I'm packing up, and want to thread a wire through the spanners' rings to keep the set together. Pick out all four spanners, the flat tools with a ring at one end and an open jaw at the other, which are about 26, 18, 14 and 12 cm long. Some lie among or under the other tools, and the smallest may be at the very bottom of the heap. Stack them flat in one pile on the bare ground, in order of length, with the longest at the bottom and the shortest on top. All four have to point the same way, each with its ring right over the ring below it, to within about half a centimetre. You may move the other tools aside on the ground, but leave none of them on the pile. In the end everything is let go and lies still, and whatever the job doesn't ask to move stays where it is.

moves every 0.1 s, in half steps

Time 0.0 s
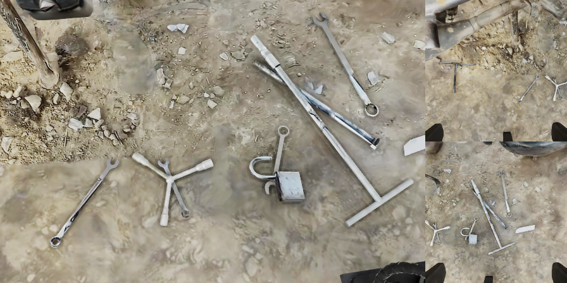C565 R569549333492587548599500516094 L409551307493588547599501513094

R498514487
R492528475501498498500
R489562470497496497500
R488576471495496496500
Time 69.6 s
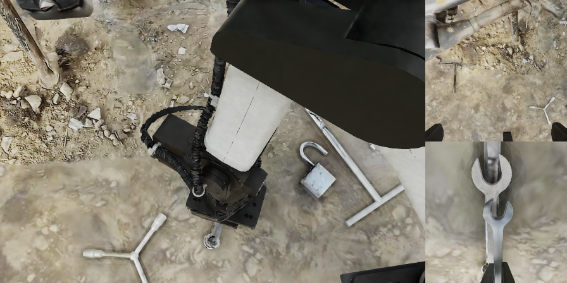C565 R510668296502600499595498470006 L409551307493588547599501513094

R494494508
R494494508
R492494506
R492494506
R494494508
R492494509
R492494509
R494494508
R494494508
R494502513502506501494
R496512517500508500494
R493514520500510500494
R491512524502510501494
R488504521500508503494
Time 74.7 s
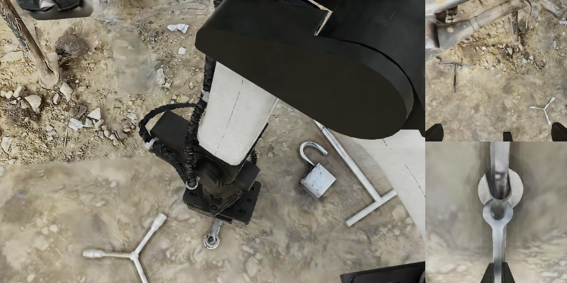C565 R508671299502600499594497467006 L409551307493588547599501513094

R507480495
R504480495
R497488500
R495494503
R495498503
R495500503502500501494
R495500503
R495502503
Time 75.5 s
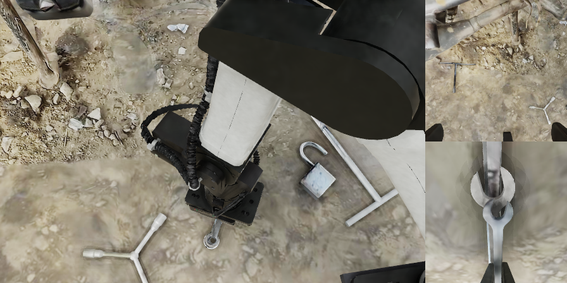C565 R509671298503600498594497467006 L409551307493588547599501513094

R496502502
hold
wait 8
R497502500500500500528
R497500503502500501528
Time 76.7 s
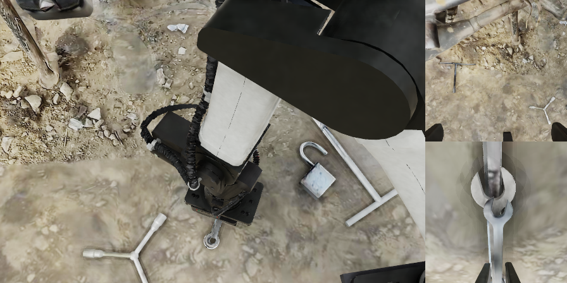C565 R509671298503600498594497467023 L409551307493588547599501513094

R497500503502500501520
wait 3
R499474502
R496448502502500504500
R495424490
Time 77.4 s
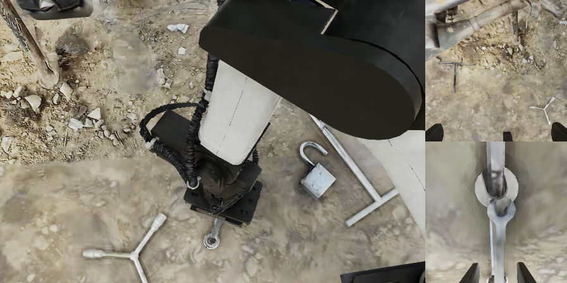C565 R508669299502600499594498467033 L409551307493588547599501513094

R496402481
R495422454
R495450428497500495500
R507476427495500490500
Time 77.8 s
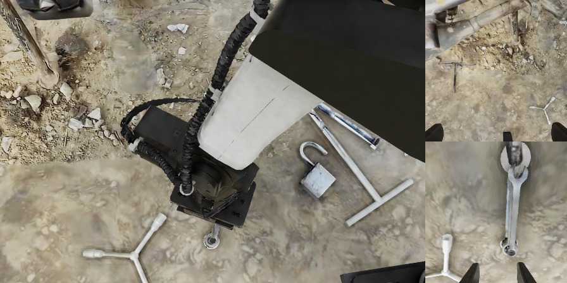C565 R503659294498600501595502468033 L409551307493588547599501513094

R514484443495502490500
R514482468497506495500
R511480481498506496500
R512490486498504496500
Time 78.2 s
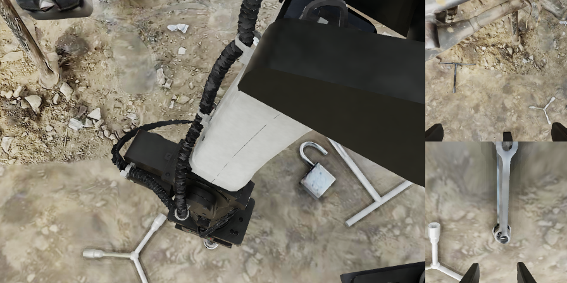C565 R504659289501600500594499467033 L409551307493588547599501513094

R510498488497500495500
R511498491
R509498492
R509498492
R509498492
R509498492
R509498492
R509498492
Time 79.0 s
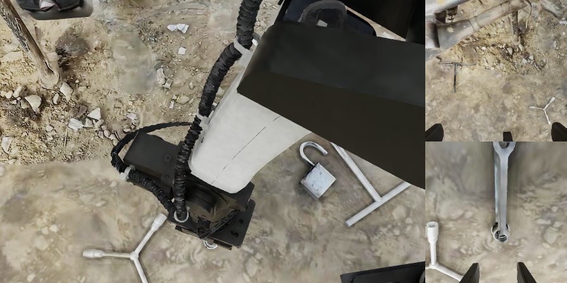C565 R504659288502600499594498466033 L409551307493588547599501513094

R508498494
R505498494
R501498496
hold
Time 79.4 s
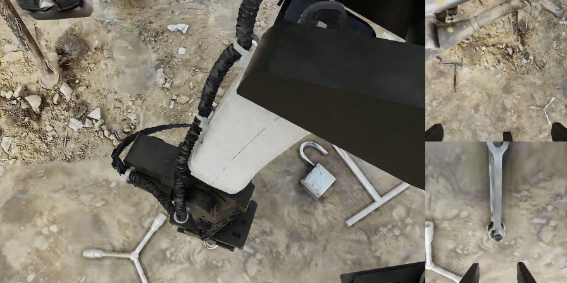C565 R505659288503600499594497467033 L409551307493588547599501513094

hold
hold
hold
hold
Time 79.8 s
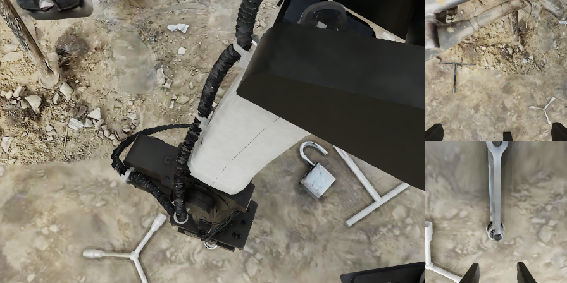C565 R505659288503600499594496467033 L409551307493588547599501513094

hold
hold
hold
hold
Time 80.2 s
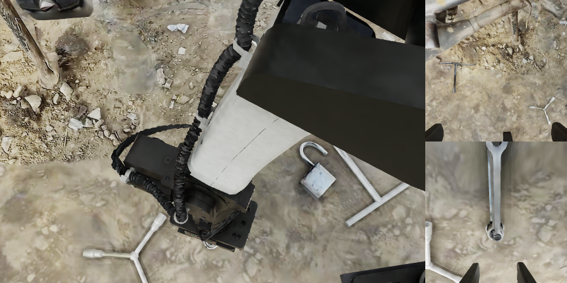C565 R505659288503600499594496467033 L409551307493588547599501513094

hold
hold
hold
hold
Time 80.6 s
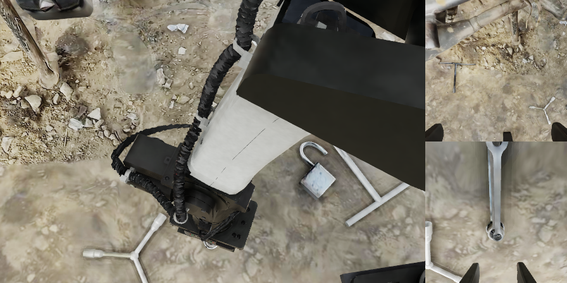C565 R505659288503600499594496467033 L409551307493588547599501513094

done
